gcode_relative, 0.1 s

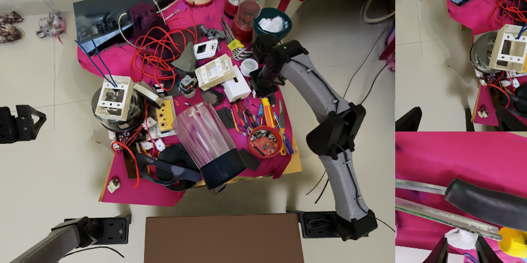R 483 -182 15, 6 2 -100, -92 -39 -6, 34. L 276 443 314, 50 3 -87, 2 -100 -2, 92. Camera 113 63 730, 29 -2 -96, -3 -100 1

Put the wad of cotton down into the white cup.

T1 G91 G1 X1.2 Y2.1 Z16.4 A0.9 B-1.7 C0.0 S33.3
